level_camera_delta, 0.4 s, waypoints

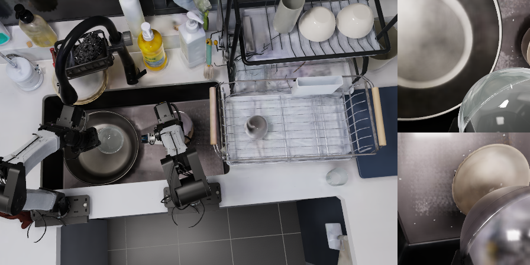R -100 1259 308, 3 99 13, -5 -13 99, 2. L -389 1244 289, 30 95 8, 92 -31 25, 6. Camera 1447, -1 97 26, 100 2 0

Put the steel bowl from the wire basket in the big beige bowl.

R494546517506495503498 L500500500500500500494
